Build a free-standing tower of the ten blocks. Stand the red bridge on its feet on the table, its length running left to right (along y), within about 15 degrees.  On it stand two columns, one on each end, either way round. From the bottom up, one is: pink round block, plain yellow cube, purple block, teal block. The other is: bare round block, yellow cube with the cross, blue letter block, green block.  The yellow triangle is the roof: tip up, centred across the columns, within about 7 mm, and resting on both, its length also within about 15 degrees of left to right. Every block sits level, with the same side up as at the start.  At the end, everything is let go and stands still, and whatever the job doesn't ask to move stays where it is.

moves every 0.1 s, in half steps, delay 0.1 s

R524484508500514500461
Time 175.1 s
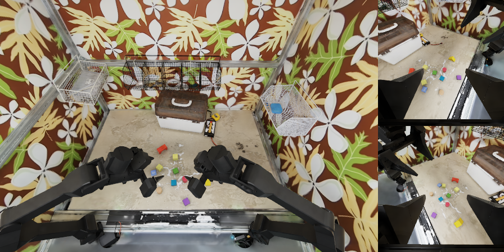C551 R503648313434564539554505584086 L470651314565562544555502416087

R550468514500528500461
R572452521500536500475
R580446523500536500500
R584446524500536500508
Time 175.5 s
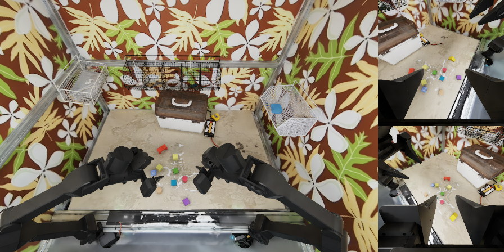C551 R513641316442564550569505573043 L470651314565562544555502416086

R583446521500534500500
R582446523500534500500
R582446523502534501500
R567458518500532500500
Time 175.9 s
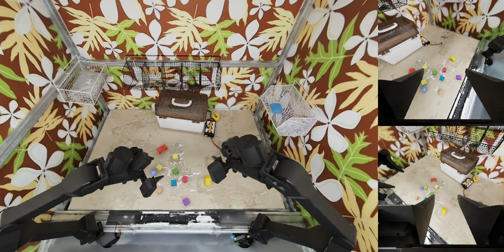C551 R527632319454564561582504557047 L470651314565562544555502416086

R546470512500528500500
R523486505500514500500
R508496503
hold
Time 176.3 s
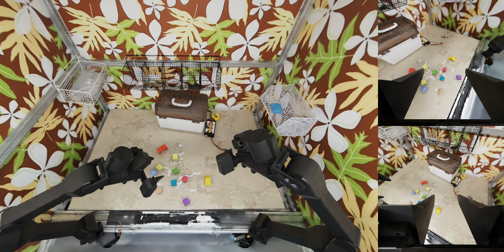C551 R537625322467564569591504540047 L470651314565562544555502416086

hold
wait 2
L502504508
L512518531500498504500
L520538562498496511500
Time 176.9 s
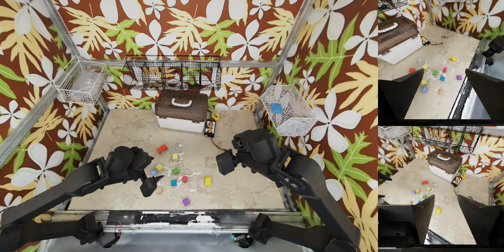C551 R537625322466564569591504541047 L470652315564562545555503417086

L523558592496496514500
L519578618493496515500
L507600636492494516500
L491614645491494515500
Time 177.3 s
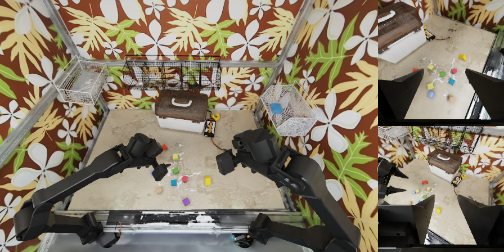C551 R537625322466564569591504541047 L474666335556570544557505418086

L474624644490494513500
L461626636489494510500
L451624618490496508500
L446610596491496506500
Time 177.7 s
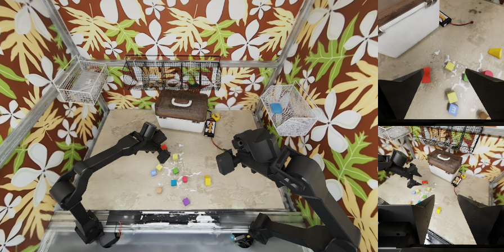C551 R537625322466564569591504541047 L469688360548577541560504420086

L453586568493496503500
L471550539
L491520515
L502500504
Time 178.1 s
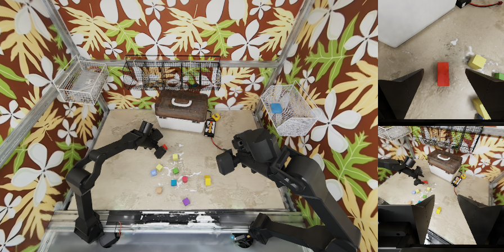C551 R537625322466564569591504541047 L460706374545581538563502422086

hold
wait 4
L497510501498500499460
L498520499498500499460
L497528498499498502474
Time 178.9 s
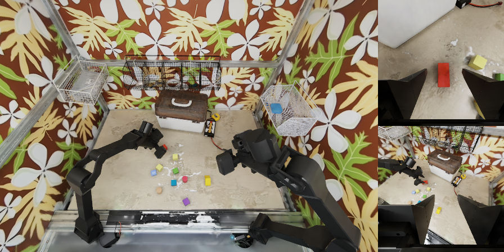C551 R537625322466564569591504541047 L460707375546580538562502422072

L497528498
L499526497500500500511
L498528499
L500522500498500499487
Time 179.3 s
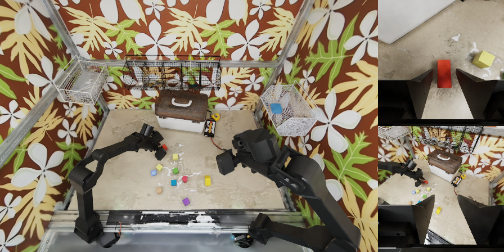C551 R537625322466564569591504541047 L460712374545581538562502422046

L500516500500500500487
L500508500500500500482
L498506499499500502490
L498490499499500502492
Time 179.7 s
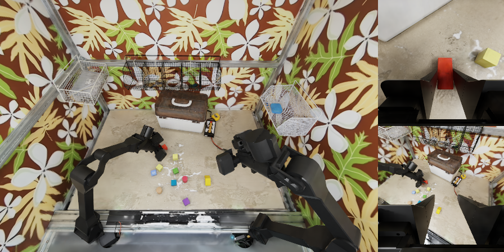C551 R537625322466564569591504541047 L459715375545580538562502422028

L498478499500500500493
L500454500500500500493
L500436500
L501406498
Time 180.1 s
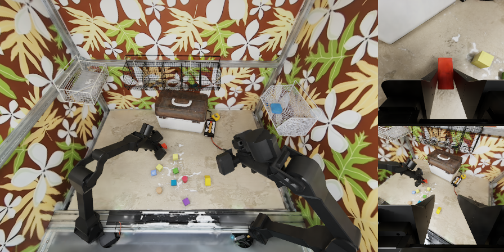C551 R537625322466564569591504541047 L459709374545581538562501422027

L499390497500500500504
L499394497
L497410501500500500490
L500452500
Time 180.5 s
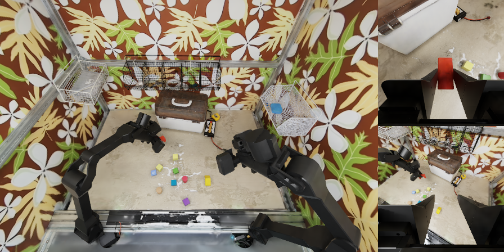C551 R537625322466564569591504541047 L459689374545581538562502422027

L498484499500498500504
hold
hold
hold
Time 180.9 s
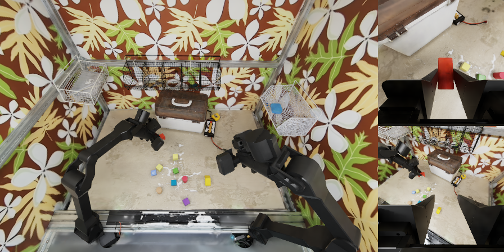C551 R537625322466564569591504541047 L459686374545581538563501422026

hold
L511502493500504500500
L549516474500512500500
L594532443500524500500
L632548408500534500500
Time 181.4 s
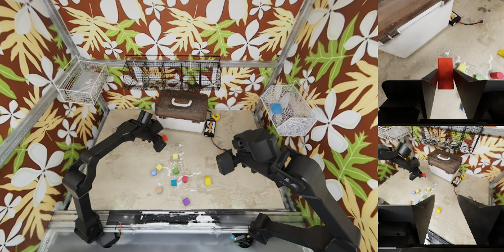C551 R537625322466564569591504541047 L466687371547581535558502419026

L651556377500540500500
L656564347500544500500
L646564325500546500500
L627562313500546500500
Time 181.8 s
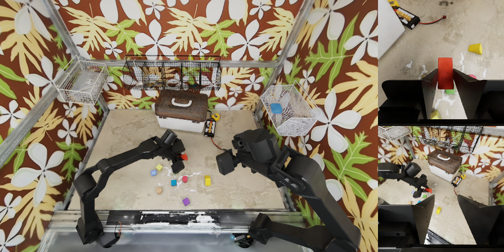C551 R537625322466564569591504541047 L491697349554581523537502407026

L601560318499542502500
L573550336500536500500
L547540371500528500500
L525524421500518500500
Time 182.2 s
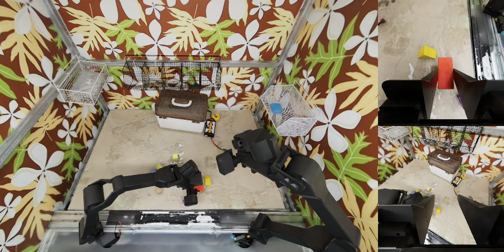C551 R537625322466564569591504541047 L512708312559581505507501400026

L509510470500506500500
L500502496
hold
hold
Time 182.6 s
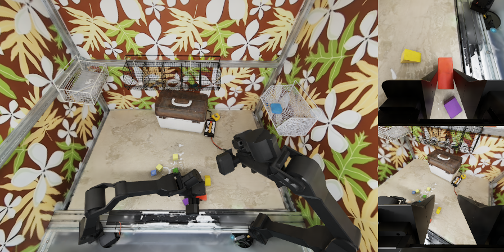C551 R537625322466564569591504541047 L515711302559581501500502400026

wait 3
L500508500
L500514500
L500518500
L498520499
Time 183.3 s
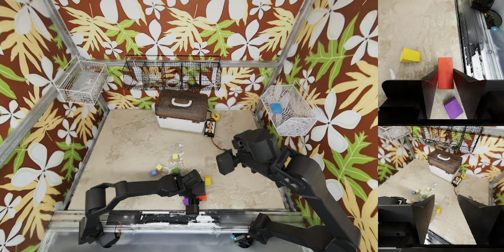C551 R537625322466564569591504541047 L515713302559581501500502400026

L497514501
L500508500
L499506502
L500504500499500502514
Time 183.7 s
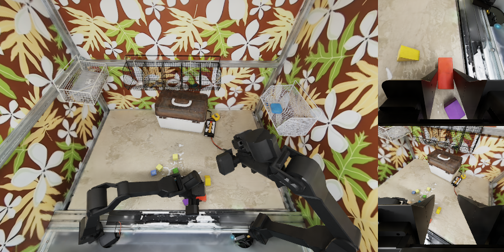C551 R537625322466564569591504541047 L515715302559581501500502400026

L500504500499500502506
L499498502499500502516
L499494502500500500508
L500470500500500500511
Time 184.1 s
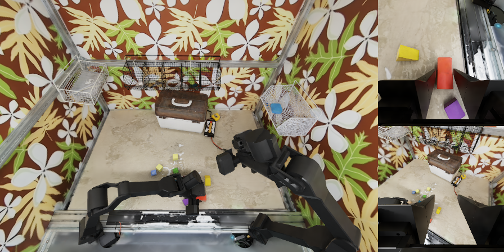C551 R537625322466564569591504541047 L515715302558581501500501400043

L500450500
L502460501
L500486500
hold
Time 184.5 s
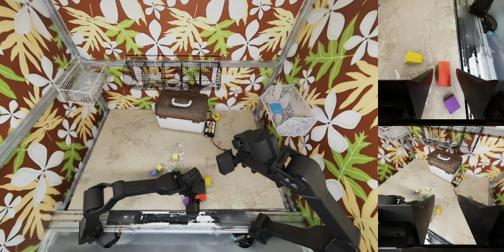C551 R537625322466564569591504541047 L515708302559581501500501400047

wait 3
L477502511501500506500
L415504535504498517500
L341504555505498526500
L290506551504498535500
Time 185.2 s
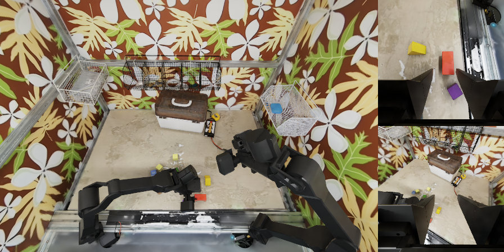C551 R537625322466564569591504541047 L504708306553585502501502400047

L280508529498500537500
L309510502494502532500
L376508492496502518500
L450504493499502506500
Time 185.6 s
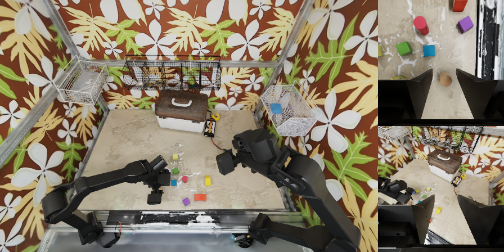C551 R537625322466564569591504541047 L467709312533594502500502400047

L491498499
hold
hold
hold
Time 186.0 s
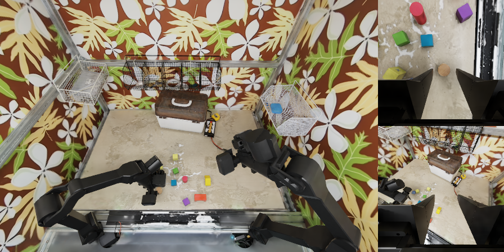C551 R537625322466564569591504541047 L461710311531595501500501400047

hold
L500508500
L501514503
L502518501
L500518500
L500520500
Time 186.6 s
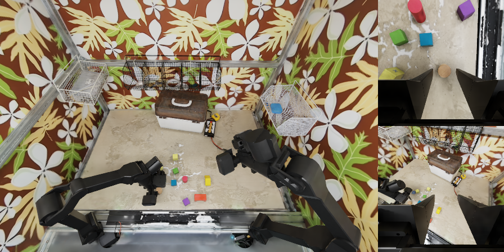C551 R537625322466564569591504541047 L461712311531595501500501400047

L500520500
L500518500500500500486
L502514501500500500487
L502506501500500500483
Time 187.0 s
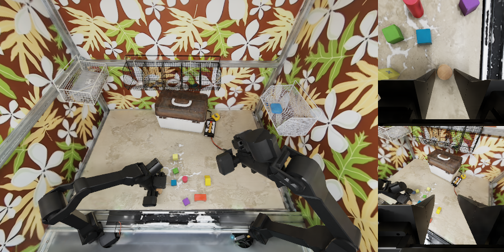C551 R537625322466564569591504541047 L461715311531595501500501400037

L500502500500500500489
L500490500500500500493
L500480500500500500494
L502454501500500500494
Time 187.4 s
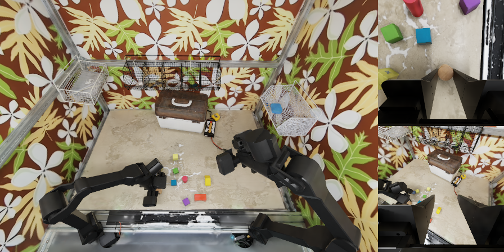C551 R537625322466564569591504541047 L461716311531595501500501400027

L503434499500500500494
L502414501501500498504
L502404501
L531418496
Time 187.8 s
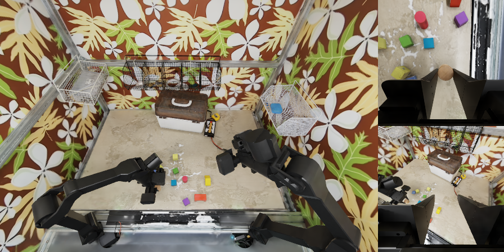C551 R537625322466564569591504541047 L461702311531595501500501400027

L561438488
L546470491
L514490500
hold
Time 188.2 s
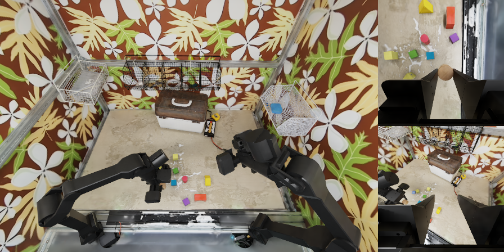C551 R537625322466564569591504541047 L469691309531595501500501400027

hold
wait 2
L512500500
L543504503
L583512502
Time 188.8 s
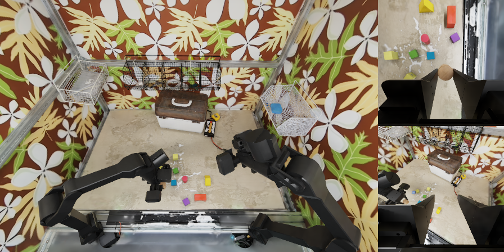C551 R537625322466564569591504541047 L469692310531595501499501400027

L615522496
L633532486
L636540474
L626544467
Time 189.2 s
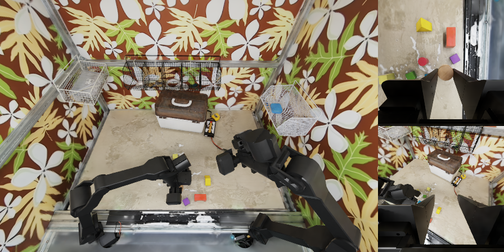C551 R537625322466564569591504541047 L490696309531595501499501400027

L598540467
L561528477
L526510492
L506502499
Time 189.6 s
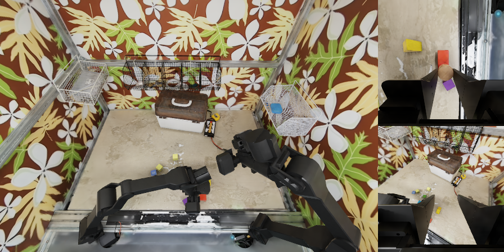C551 R537625322466564569591504541047 L510705302531595500499501400027

hold
hold
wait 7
L499506502
L499510502
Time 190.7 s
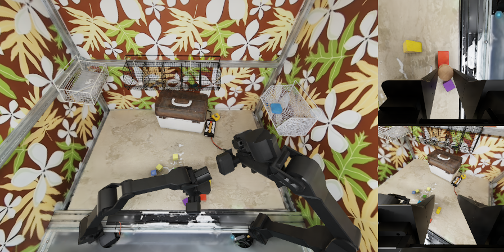C551 R537625322466564569591504541047 L510705302531595501499501400027

L499516502
L499518502
L500512500
L497510501
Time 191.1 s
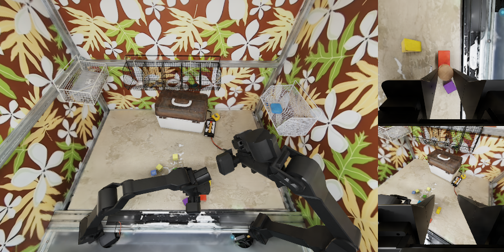C551 R537625322466564569591504541047 L510708302531595501500501400027

L498506499500500500514
L498504499500500500506
L500498500500500500516
L500494500500500500507
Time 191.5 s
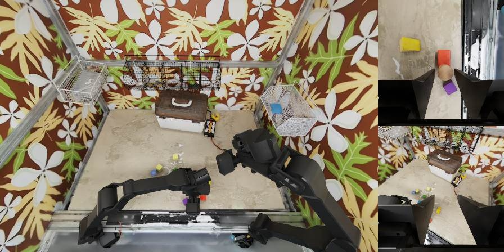C551 R537625322466564569591504541047 L510709302531595501500501400037

L500468500500500500511
L497446501
L490448513
L483466524
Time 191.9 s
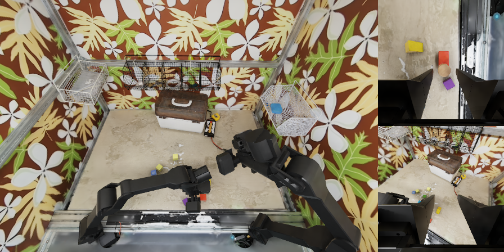C551 R537625322466564569591504541047 L510702302531595501500501400047

L487486518
L496496507
hold
hold
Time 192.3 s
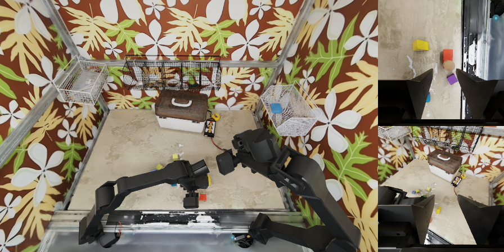C551 R537625322466564569591504541047 L508699306531595501500501400047

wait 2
L486514527
L452542585
L418568628
L422560607
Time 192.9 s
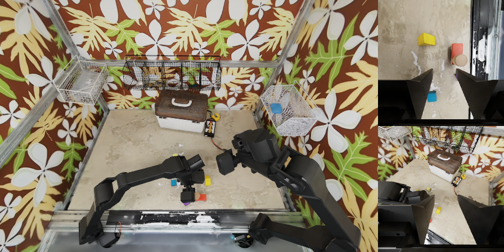C551 R537625322466564569591504541047 L502704316531595501500501400047

L461528549
L492506505
L500498496
hold
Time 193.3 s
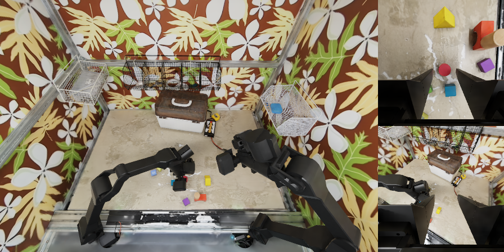C551 R537625322466564569591504541047 L494710326531595501500501400047

hold
hold
L500512500
L502522501
L502528501
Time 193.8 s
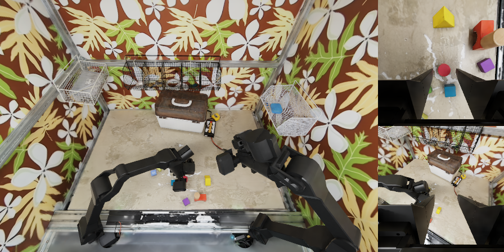C551 R537625322466564569591504541047 L495711326531595501500501400047

L500528500
L501524498500500500487
L501518498500500500487
L500508500500500500483
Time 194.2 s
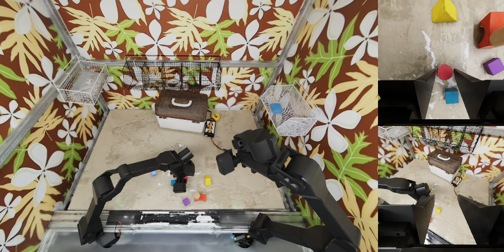C551 R537625322466564569591504541047 L495715326531595501500501400037

L498504499500500500489
L500494500500500500493
L500486500499500502494
L519468481500500500494
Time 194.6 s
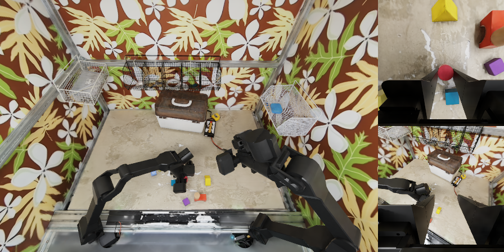C551 R537625322466564569591504541047 L495716326531595501500501400027

L538458462500500500494
L555446445500500500504
L561436439
L562434437
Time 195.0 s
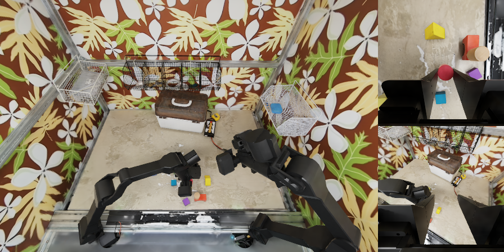C551 R537625322466564569591504541047 L501708320531595501500501400027

L563434436
L549450451
L535464465
L516486486
